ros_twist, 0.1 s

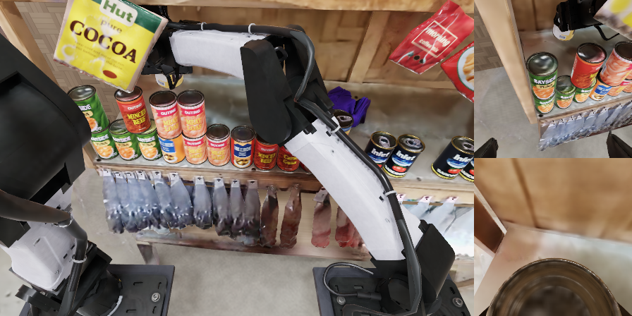R 529 203 134, 82 17 -54, 17 -98 -5, 74. L 203 355 222, 84 -26 -48, -29 -96 1, 85. Camera -129 12 494, 67 1 -74, 2 -100 0

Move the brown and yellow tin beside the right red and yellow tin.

right_twist: {linear: {x: -0.014, y: 0.009, z: 0.010}, angular: {x: -0.02, y: -0.25, z: 0.02}}
right_gripper: {position: 0.062}
left_twist: {linear: {x: 0.000, y: 0.000, z: 0.000}, angular: {x: 0.00, y: 0.00, z: 0.00}}
left_gripper: {position: 0.086}
